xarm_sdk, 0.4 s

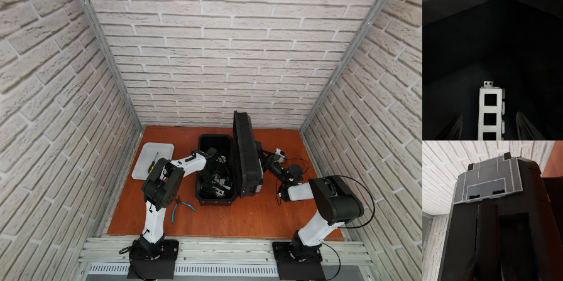R 393 -168 209, 77 62 13, -1 22 -98, 22. L 267 35 46, -24 -43 -87, -91 41 5, 59. Camera -104 79 884, 64 -1 -77, 1 -100 2
right.set_servo_cartesian([393.4, -167.7, 208.6, -82.4, 10.2, -49.7])
right.set_gripper_position(201)
left.set_servo_cartesian([266.6, 34.9, 46.0, 176.5, -29.3, -112.4])
left.set_gripper_position(536)

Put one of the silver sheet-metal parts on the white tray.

right.set_servo_cartesian([393.6, -167.7, 208.7, -82.4, 10.2, -49.7])
right.set_gripper_position(0)
left.set_servo_cartesian([263.1, 32.4, 42.8, 179.7, -29.7, -113.3])
left.set_gripper_position(535)
